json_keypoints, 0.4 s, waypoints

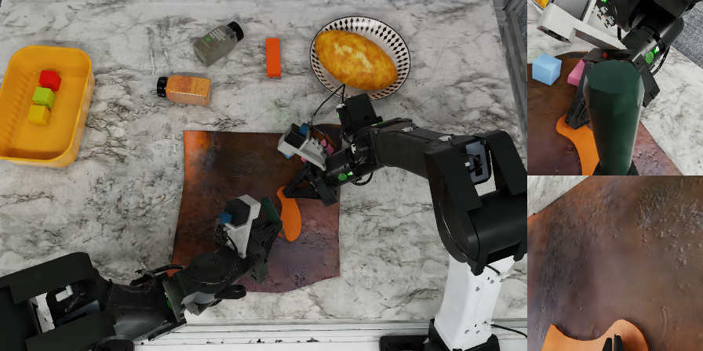R 293 -63 21, -20 81 -55, 83 -16 -54, 0. L 211 -29 86, 67 -70 -26, -61 -71 35, 12. Camera 4 3 863, 36 -2 -93, -1 -100 2
{"right": {"points": [316.9, -160.5, 86.9, 284.3, -61.8, 26.1, 300.9, -65.0, 15.4]}, "left": {"points": [131.0, 54.7, 117.3, 201.3, -40.3, 91.3, 220.7, -17.5, 80.3]}}

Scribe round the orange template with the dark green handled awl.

{"right": {"points": [315.6, -161.0, 79.8, 283.5, -65.6, 13.7, 300.2, -69.3, 3.3]}, "left": {"points": [140.4, 77.5, 115.3, 219.9, -6.8, 82.3, 231.0, 8.6, 76.0]}}
